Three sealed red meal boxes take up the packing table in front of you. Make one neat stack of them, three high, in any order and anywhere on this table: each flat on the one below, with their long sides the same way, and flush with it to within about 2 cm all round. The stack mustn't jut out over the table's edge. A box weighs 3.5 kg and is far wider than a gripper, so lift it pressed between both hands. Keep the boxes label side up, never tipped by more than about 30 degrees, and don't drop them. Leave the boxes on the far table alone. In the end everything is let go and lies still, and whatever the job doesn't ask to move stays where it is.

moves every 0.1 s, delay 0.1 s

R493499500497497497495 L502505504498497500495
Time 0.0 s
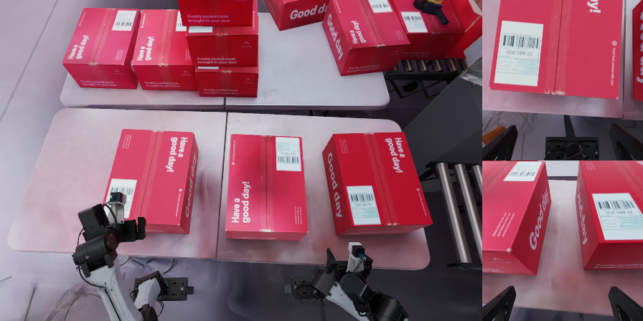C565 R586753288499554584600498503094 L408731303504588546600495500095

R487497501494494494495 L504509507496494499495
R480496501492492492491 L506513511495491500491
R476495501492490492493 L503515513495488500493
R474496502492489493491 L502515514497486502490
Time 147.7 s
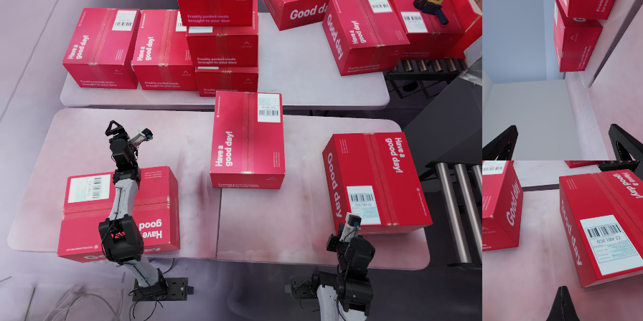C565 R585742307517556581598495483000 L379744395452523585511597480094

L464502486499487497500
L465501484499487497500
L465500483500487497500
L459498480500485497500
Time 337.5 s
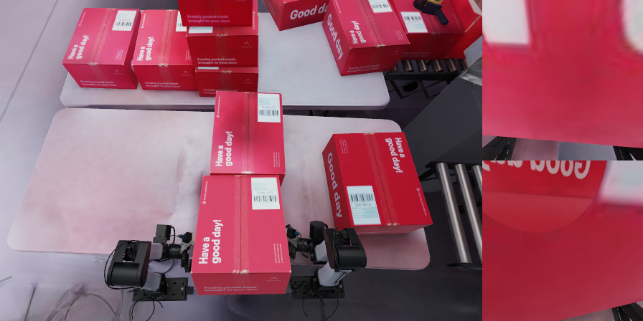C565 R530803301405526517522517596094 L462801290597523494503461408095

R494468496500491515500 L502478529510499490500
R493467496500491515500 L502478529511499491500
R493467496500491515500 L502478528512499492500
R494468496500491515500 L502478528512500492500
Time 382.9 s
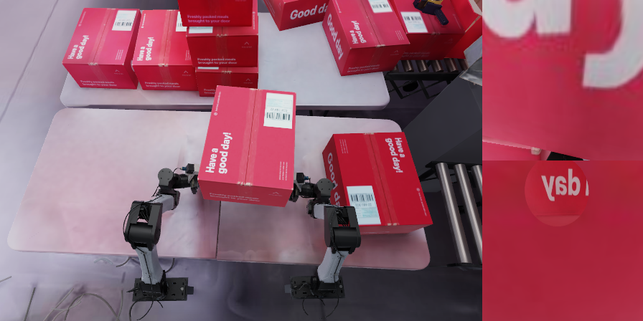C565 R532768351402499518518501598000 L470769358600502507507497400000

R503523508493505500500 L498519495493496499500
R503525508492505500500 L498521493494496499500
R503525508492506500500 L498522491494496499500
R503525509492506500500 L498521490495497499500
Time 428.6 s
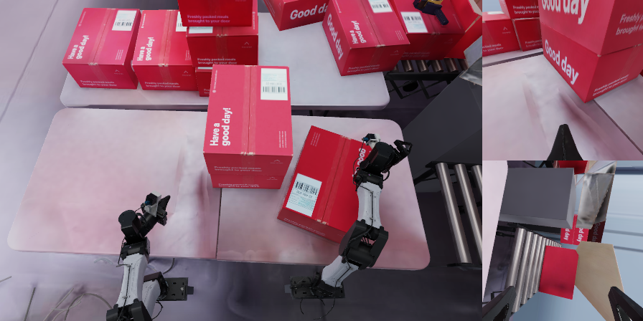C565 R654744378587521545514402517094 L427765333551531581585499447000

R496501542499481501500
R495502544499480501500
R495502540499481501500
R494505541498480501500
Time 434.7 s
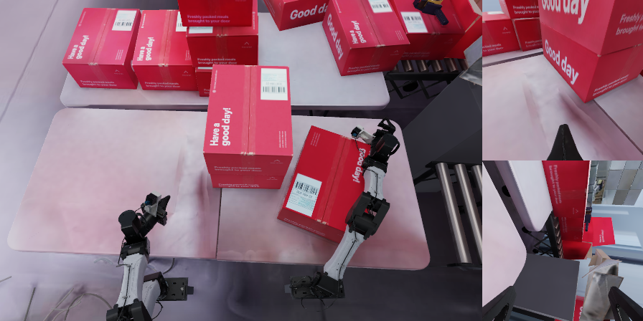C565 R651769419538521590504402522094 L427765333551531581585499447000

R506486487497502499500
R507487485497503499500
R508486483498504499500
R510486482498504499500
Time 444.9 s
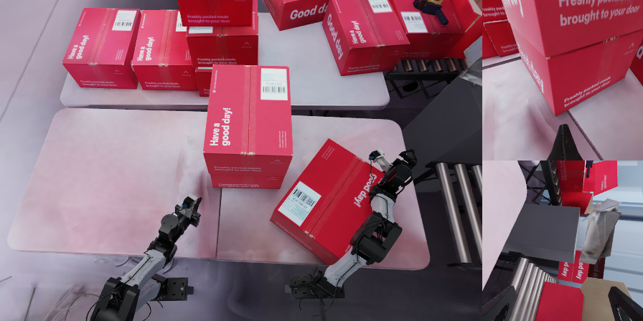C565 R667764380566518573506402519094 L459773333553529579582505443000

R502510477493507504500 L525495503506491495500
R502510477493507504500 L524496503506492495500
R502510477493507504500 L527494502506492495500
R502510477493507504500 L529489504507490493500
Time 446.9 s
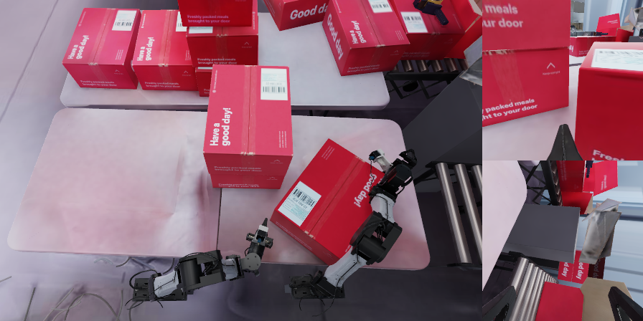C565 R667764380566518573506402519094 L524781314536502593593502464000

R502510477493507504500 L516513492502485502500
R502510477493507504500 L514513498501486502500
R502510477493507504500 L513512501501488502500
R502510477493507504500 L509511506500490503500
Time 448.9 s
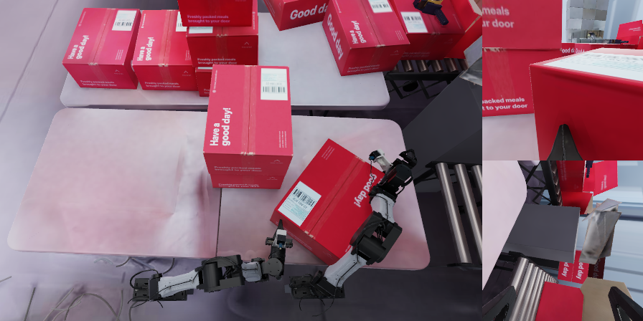C565 R667764380566518573506402519094 L538783313518497598598499482000

R502510477493507504500 L497510512499498505500
R502510478493507504500 L497510512499498505500
R502510477493507504500 L497510512499498505500
R502510477493507504500 L497510511499498505500
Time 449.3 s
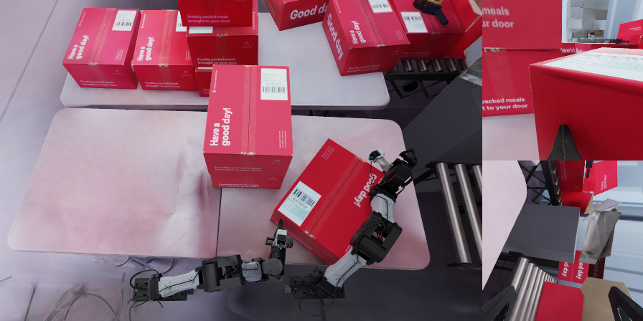C565 R667764380566518573506402519094 L538783313518497598598500482000

R503510475493508503500 L496510513499498505500
R504510473493509503500 L496510514499499505500
R506510471493510503500 L495510516499499505500
R507511470492510503500 L495510517500499505500
R508511468492511503500 L494510518500499505500
R510512467492511503500 L494510519500500505500
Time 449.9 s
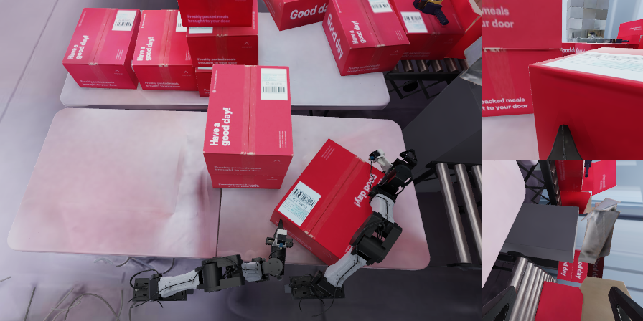C565 R667764380566517573506402518094 L538783313518497598598500482000

R511512466491512503500 L494510520500500505500
R511513465491512503500 L494510521500500505500
R512513464491512503500 L494510522500501505500
R513513463491513503500 L493510523500501505500
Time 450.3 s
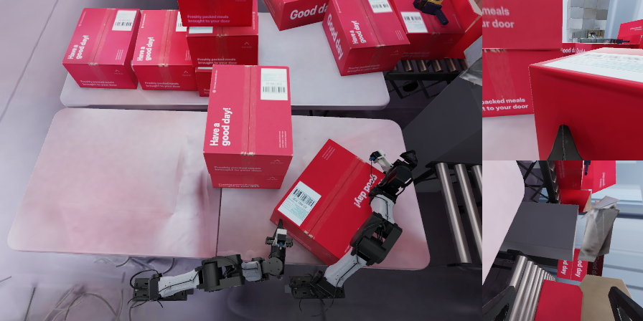C565 R667764379567517572506402518094 L538783314517497598598500483000

R512514463491513503500 L493510523500501505500
R512514464491513503500 L493510524500501505500
R512514463491513503500 L493510525500501506500
R511514463491513503500 L493510525500502506500
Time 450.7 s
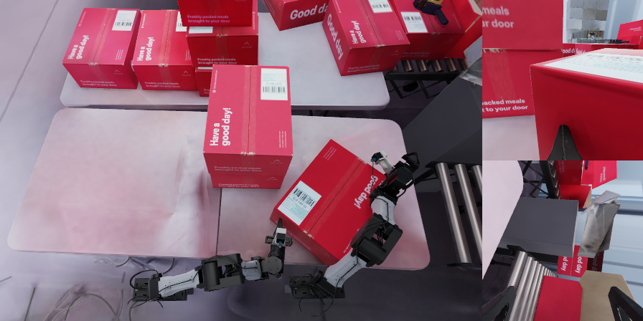C565 R669763376569517570506402517094 L537783315518497598598500482000

R511515462491513503500 L493510525500502506500
R510515462490513503500 L493510526500502506500
R509515463490512503500 L494510526500502506500
R508516464490512504500 L494510526500502506500
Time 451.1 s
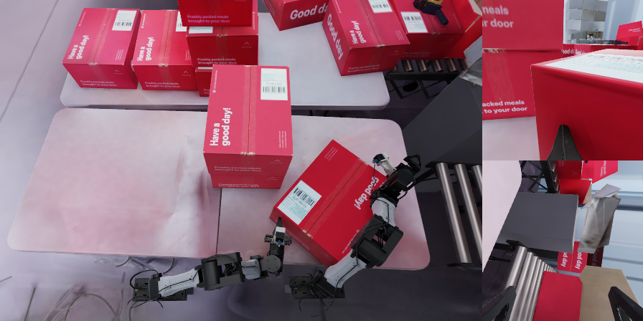C565 R670763374572516568506402517094 L537783316519496598598499481000

R507516464490512504500 L494509525500502506500
R507517464491512504500 L494510525500502506500
R505520468491510504500 L494510526500502506500
R502521475492508504500 L494509527500502506500
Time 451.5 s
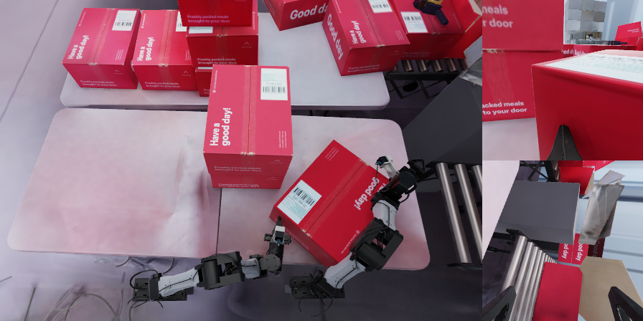C565 R672762368576517562507402518094 L537783317520496598598499480000

R501521476492507504500 L494509528500502506500
R501520476492507504500 L493510529500502507500
R502520476492507504500 L493510530500502507500
R502520475492507504500 L495509528500502506500
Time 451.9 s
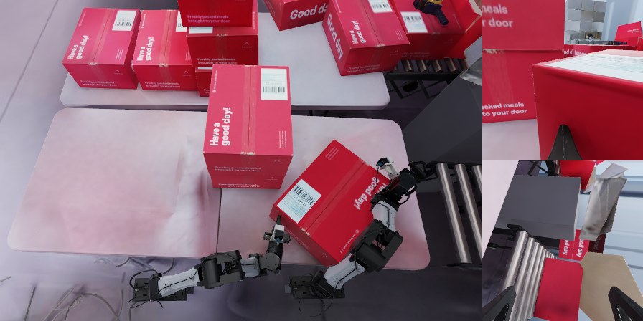C565 R673762366578517560508402518094 L536783319520495598598500480000

R502520474492508504500 L497509524500503506500
R502520473492508504500 L497509522500503505500
R502520472491508504500 L497509523500503505500
R502520471491509504500 L496509524500503505500
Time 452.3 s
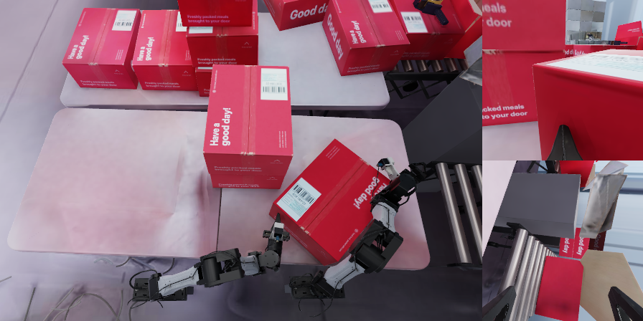C565 R673762365579517559508402517094 L536784320520495598598500480000

R503520469491509504500 L496509525501503505500
R503520467490510504500 L496509526501503505500
R503521466490510504500 L496509526501504505500
R502521467489510504500 L497509524500504505500
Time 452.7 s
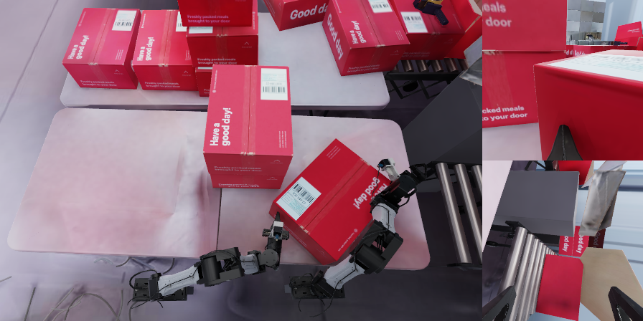C565 R673761363580516558508402515094 L535784322520495598598500480000

R502521467489510504500 L498509522500504505500
R501521467489510504500 L499509521500504505500
R500522466489509505500 L499509521500504505500
R500522466488510505500 L500509520500505505500
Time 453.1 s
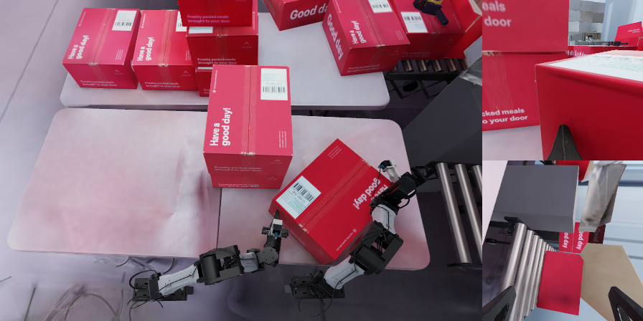C565 R674761361582515556508401514094 L535784324521494598598501479000

R500522466488509505500 L500509520500505505500
R499521467488509505500 L501509518500505505500
R498521467488509505500 L502509518500505505500
R498521467489509504500 L502509517500506505500
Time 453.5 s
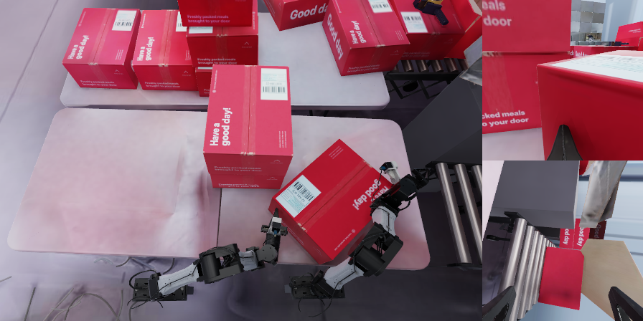C565 R675761358583515553509401514094 L534784325520494598598501480000

R498521467489509504500 L502509517500506505500
R497521468489509504500 L503509517500506505500
R497521468488509505500 L503509516500506505500
R496522468488509505500 L504509516500506505500
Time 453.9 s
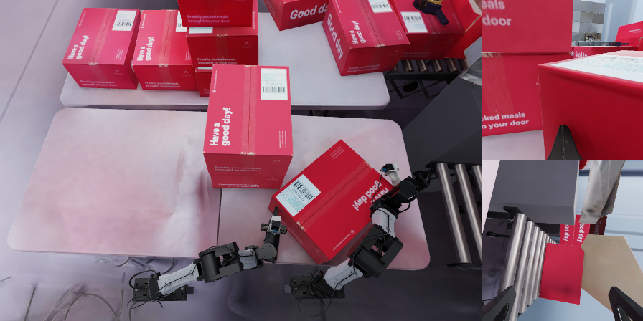C565 R675761355585515551509401514094 L534784327521494598598501479000

R496522468488508505500 L504509516500506505500
R495521468488508505500 L505509515500506505500
R495521469488508505500 L506509515500507505500
R494521469488508505500 L506509514500507505500
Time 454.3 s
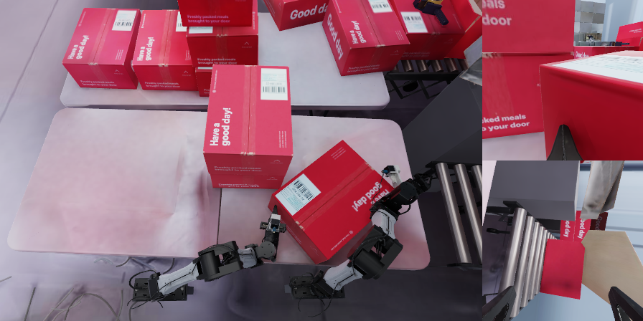C565 R676761353586515548510401514094 L533784328521494598598501479000

R494521469488508505500 L507509514500507505500
R494521469489508505500 L507509514500507505500
R494520470489508505500 L507509513500507505500
R493521470489508505500 L508509513500508505500
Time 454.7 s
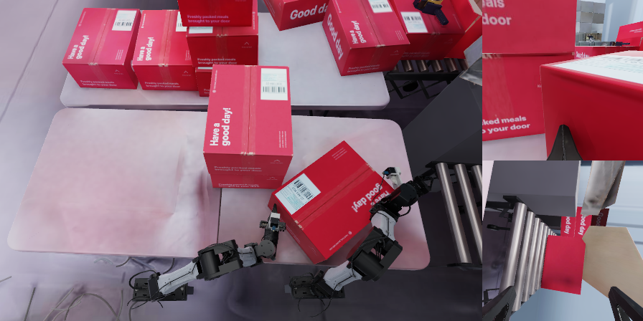C565 R676761350588515545510401514094 L533784330521494598598502479000

R493521470488507505500 L508509513500508504500
R493521470488507505500 L509509513500508504500
R492521470488507505500 L510509512500508505500
R492521471488507505500 L511509512500508505500
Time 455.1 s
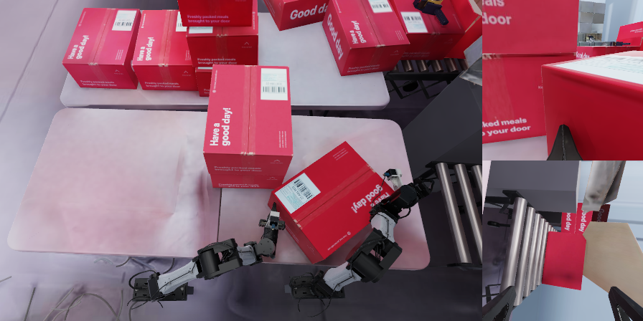C565 R676761347589516543511402514094 L532784331521493598598502479000

R492521471488507505500 L511509511500508504500
R492521471488507505500 L512509511500508504500
R491521471489507505500 L512509511500508504500
R491521470489507505500 L513508512500508504500
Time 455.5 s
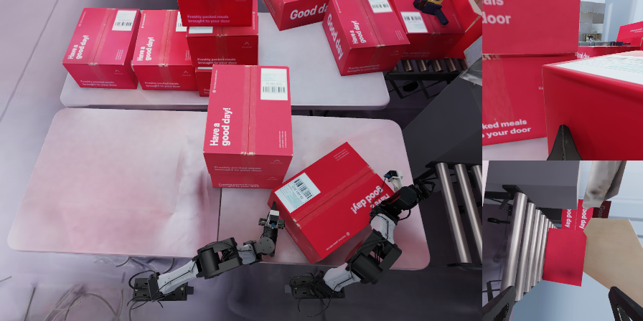C565 R676761345590516540511402514094 L532784332521493598598502479000

R491521470489507505500 L513509512500508504500
R491522471488507506500 L514508511500508504500
R490522472488507506500 L515508511500509504500
R490521472488507506500 L515508510500509504500
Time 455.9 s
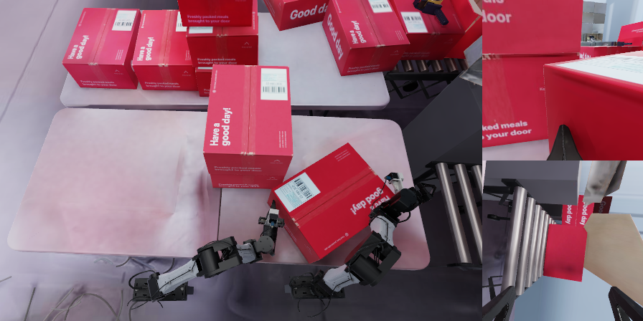C565 R677761342591516538512402514094 L532784334520493598598502480000

R490521472489507505500 L515508510501509504500
R489521472489507505500 L516508510501509504500
R489521475489506505500 L516507509500510505500
R490521477489505506500 L517508507500510505500
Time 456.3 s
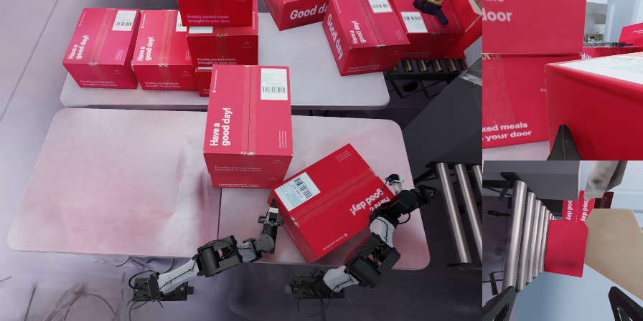C565 R677761339592516535512402513094 L531784335520493598598501480000

R490522479489504506500 L517507506500510505500
R490522480489504506500 L517507506500510505500
R489521481489504506500 L517507506500510505500
R489521481489504506500 L517508506500510505500
R490521480489504505500 L517507506500510505500
R490521480489504505500 L517508506500510505500
R493519486490501505500 L511506504500508505500
R496517493491499505500 L505505502500506505500
R499515498492497505500 L500503500500505504500
R502513503494495504500 L495502497500503504500
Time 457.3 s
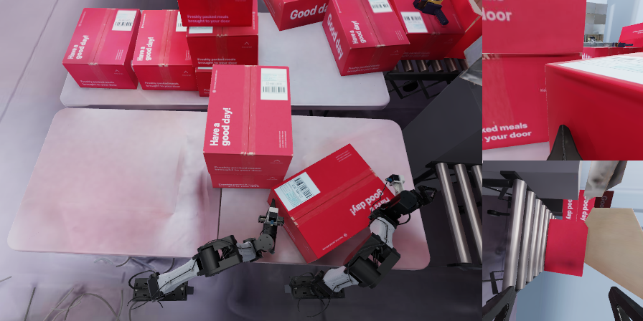C565 R677761339592516535512402514094 L531784335520493598598501480000

R504510508495493503500 L489501495500501504500
R506507512497493502500 L486497493500499502500
R506505514498492502500 L477487501499503500500
R505503514499492501500 L469476509499507498500
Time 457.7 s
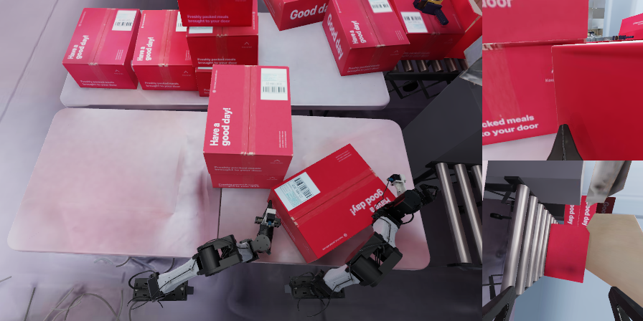C565 R679762341590518539513402516094 L528788334521496598598507479000

R503501512500493500500 L468470514499508497500
R503498511501494500500 L469469516499510495500
R503495512501494499500 L472477511497512497500
R504490512503494498500 L471483507495514499500
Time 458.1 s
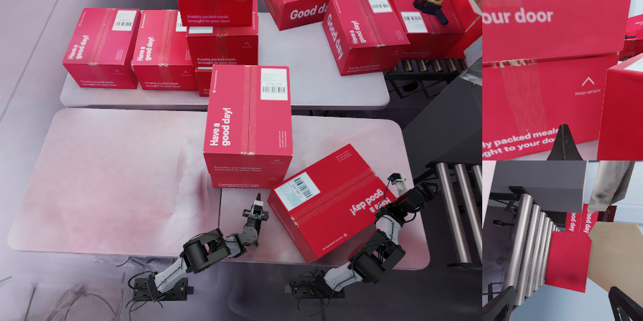C565 R681764345587520545514402516094 L515782341525497597597507475000

R499490515502495498500 L468484506494513499500
R493492518501497498500 L467483504493513498500
R489493521 L467485501493513499500
R486494523 L467489497493512499500
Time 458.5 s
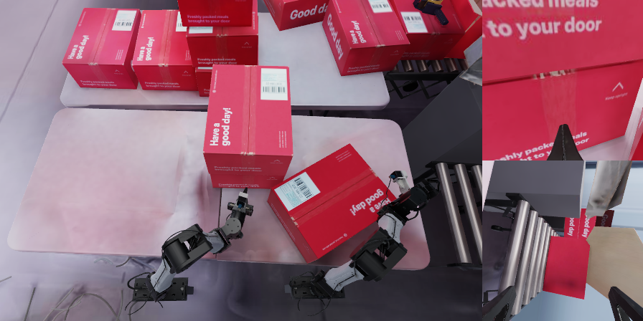C565 R682763348585519548513402515094 L501777346533504594594506467000

R485495523 L467492493493512500500
R486496520 L466495491492512501500
R487496518 L465495490492511501500
R486496517 L465494489493510501500
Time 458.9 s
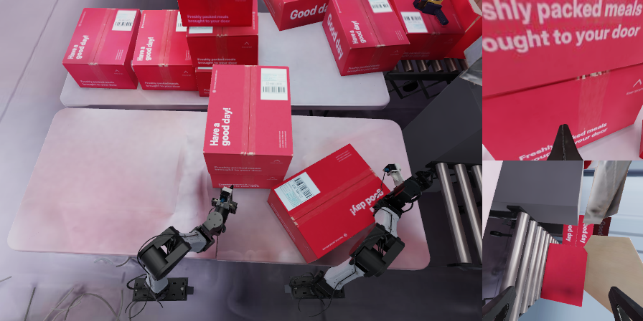C565 R677762356584518551511402516094 L487774347539511591592505460000

R486496517 L466496487493510501500
R484496520 L466499486493509502500
R483497523 L465499485493508502500
R482498525 L465500485494508502500
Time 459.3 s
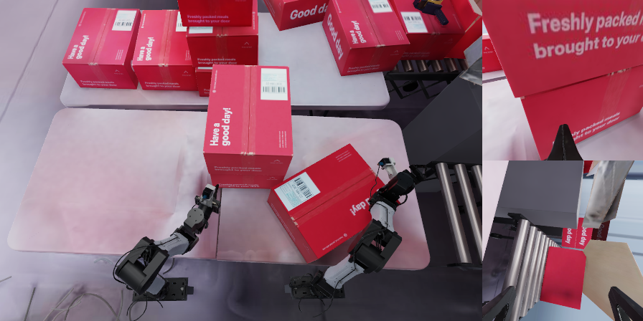C565 R673762363584518551511402517094 L472771346543516589590504456000

R481499525 L466500484494508502500
R480499524501503500500 L466501483494507503500
R480498523501503500500 L467501482494507503500
R483498516501503500500 L468501480494507504500
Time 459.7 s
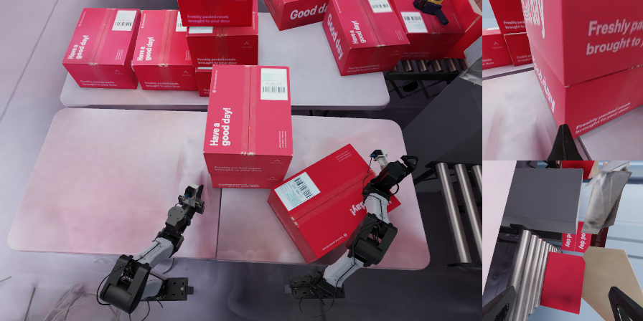C565 R667763373584518551511402517094 L457768345544520588589503455000

R487498509501503500500 L468503479494507504500
R491498503501503500500 L472506478493508504500
R492498503501503500500 L473507477493508503500
R490498505501503500500 L473507475492509502500
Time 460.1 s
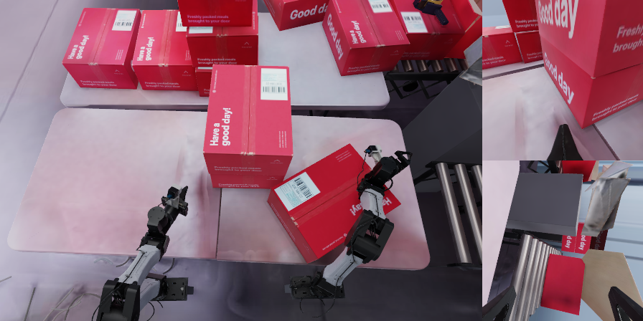C565 R664763377584518551511402517094 L442765342543524587589504454000

R490498505 L480507477493508502500
R489498502 L481503476494509500500
R489498498 L481499476494509498500
R491498496 L484496480496508498500
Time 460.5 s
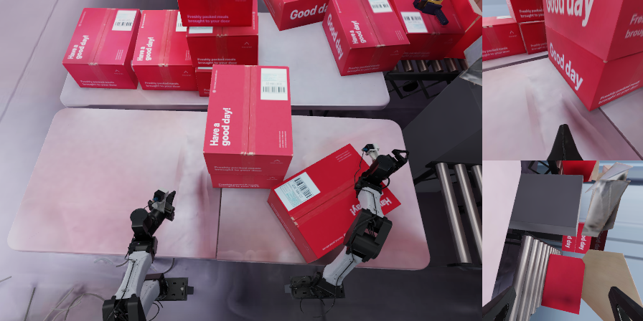C565 R661763378585518550511402517094 L431766337544530584588501453000

R489498494501501500500 L496493487499508499500
R487499492500501501500 L509495492500508499500
R486499492499500501500 L511495495501507500500
R486495494 L509494497502505500500
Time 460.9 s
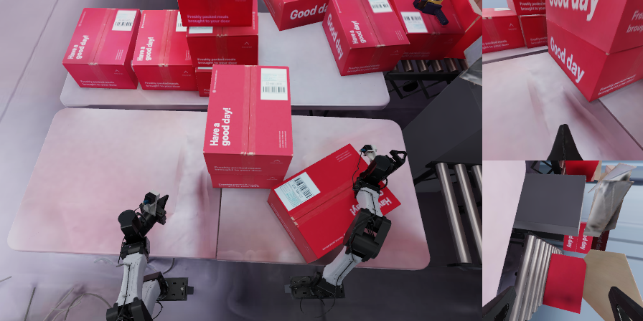C565 R660765378585519550512402518094 L426767334547533582587498451000

R484497495498499501500 L507492498502503501500
R482499495497499501500 L506492499503503501500
R481500495496498501500 L505492499503502501500
R479502496495498502500 L504491500503502501500
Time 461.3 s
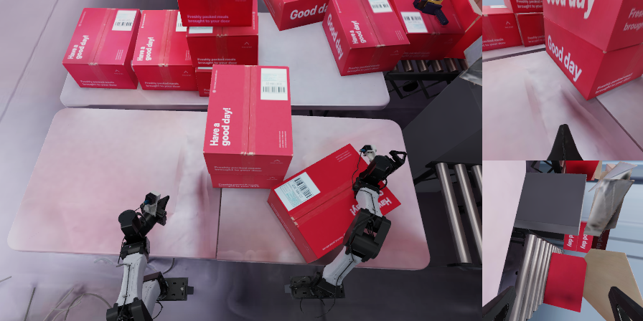C565 R660765378585520549512402518094 L426767333548533581586497450000

R478502494495497502500 L504491500503502501500
R477502493495498502500 L504491500503502501500
R476502491495498502500 L504491500503502501500
R475502489495498502500 L505491500503502501500
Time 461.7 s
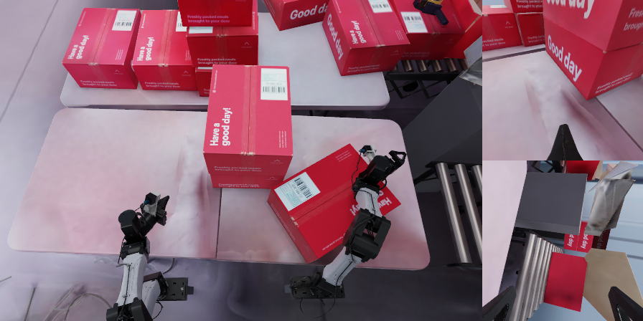C565 R659766377585520549512402518094 L426767333548533581586497450000

R473503488494498502500 L504492500503502501500
R472503487493497502500 L504494500502502500500
R471504488493497502500 L503496500
R470504489493497501500 L503496500
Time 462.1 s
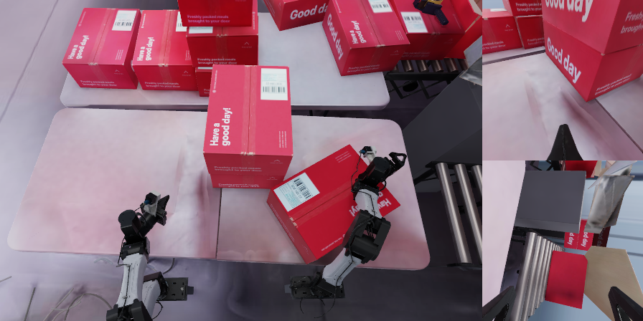C565 R659765375586519548513402517094 L427766333549532581586498449000

R469505490492496501500 L502496500
R468505490492496501500 L502497500
R467506490492496502500 L502497500
R466506491492496502500 L502497500
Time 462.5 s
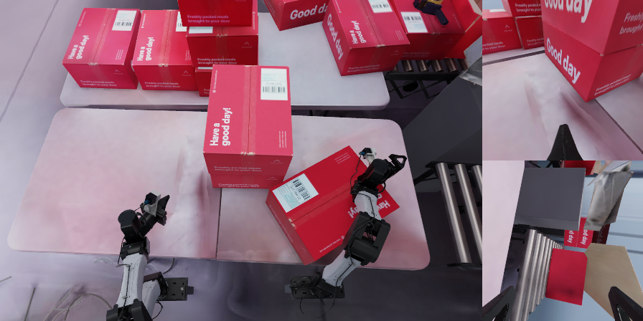C565 R658765373587519547512402516094 L427766333549532581586498449000

R466506491492495502500 L502497500
R466507491492495502500 L502497500
R465507491492495502500 L502497500
R466507492492495502500 L502497500
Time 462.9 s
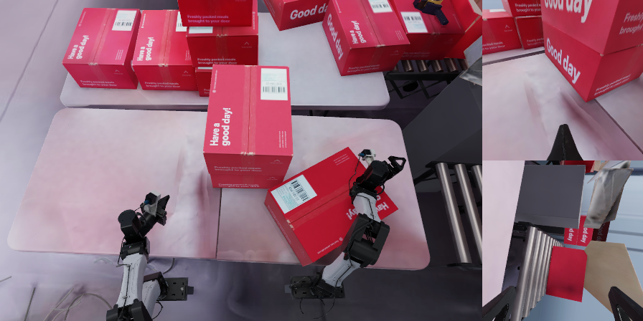C565 R657765371587518545512402516094 L427766333549532581586498448000

R465507492492495502500 L502498500
R465507492492495502500 L502498500
R464507492492495502500 L501498500
R464507492492495502500
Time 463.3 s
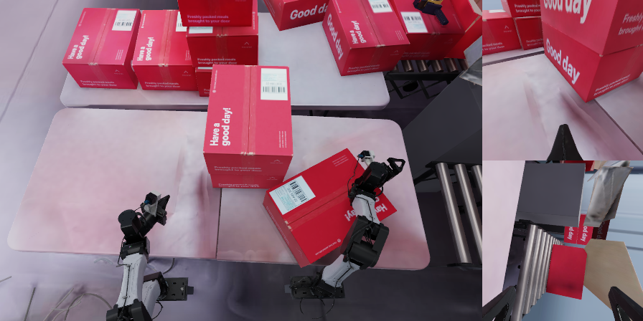C565 R656764369588518545512402516094 L427765333550532581585498448000

R464507492492495502500
R464507492493495502500
R464507492493495502500
R464507493493495502500
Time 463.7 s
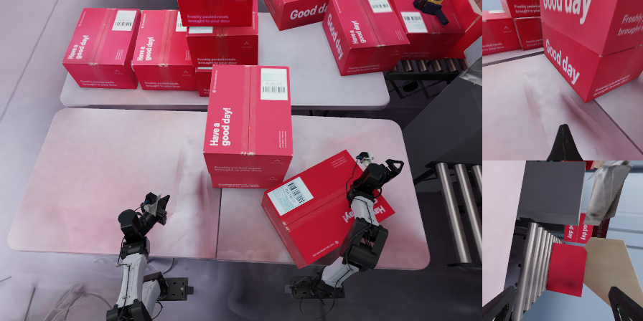C565 R654764367588518544512402516094 L427765334550532581585498448000

R465508493493495502500
R465508493493495502500
R464508492493495502500
R464508492493495502500
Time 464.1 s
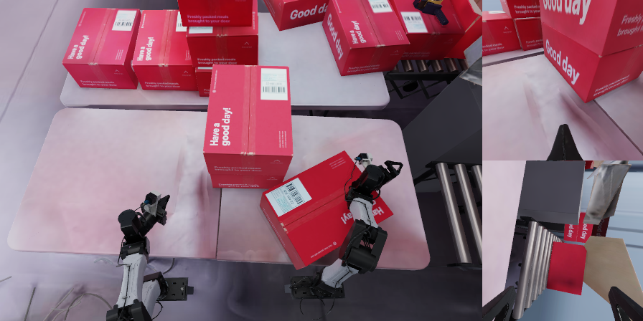C565 R652764365588518544512402516094 L427765333550531581585498448000

R466509494493495502500
R468509496493494502500
R470509497492494502500
R470510498492494503500
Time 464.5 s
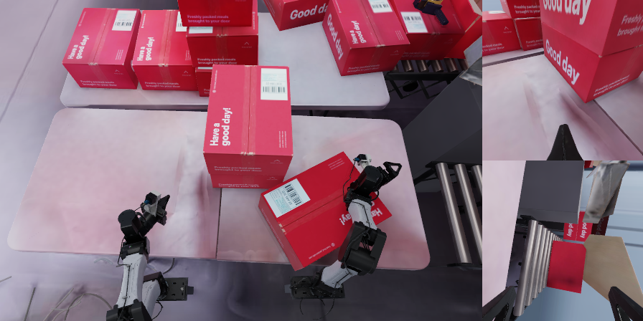C565 R649763364588517544512402515094 L427765333550531581585498448000

R480515496492496503500
R485514496493497502500
R486514496493497502500
R486513496494497502500
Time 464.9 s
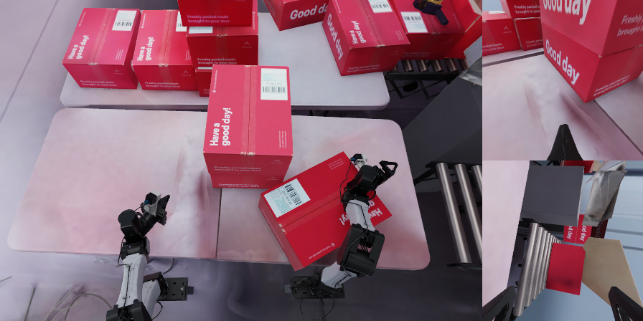C565 R647762365587518545512402517094 L427765333550531581585498448000

R486513496494497502500
R486513496494497502500
R486513496494497502500
R486513495494497502500
R487513496494497502500
R487513496494497502500
R488513496494497502500
R486513494494498502500
R484513493494498502500
R482513491494498502500
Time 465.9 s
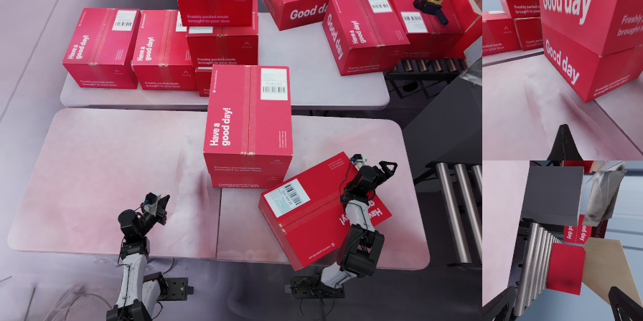C565 R646762365587518545512402516094 L427765333550531581585498448000

R481512490493498502500
R479513489492497502500
R478512488492497502500
R476512488491497502500
